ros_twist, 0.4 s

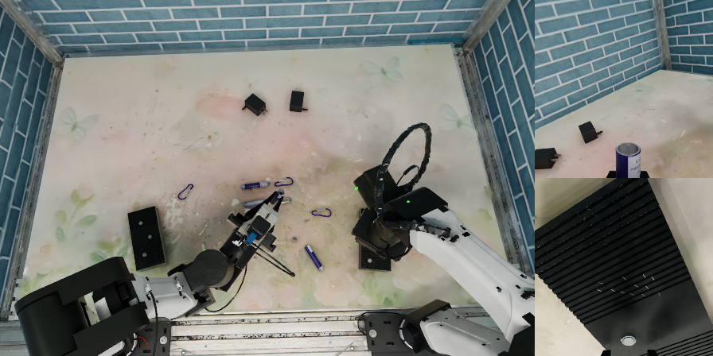R 183 -229 49, -1 0 -100, -58 -82 0, 19. L 252 -25 165, 79 -61 5, -59 -78 -21, 12. Camera 52 -13 828, 35 0 -94, -3 -100 -2

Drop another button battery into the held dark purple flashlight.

right_twist: {linear: {x: -0.002, y: 0.000, z: -0.016}, angular: {x: 0.00, y: 0.00, z: 0.00}}
right_gripper: {position: 0.021}
left_twist: {linear: {x: 0.000, y: 0.000, z: 0.000}, angular: {x: 0.00, y: 0.00, z: 0.00}}
left_gripper: {position: 0.000}
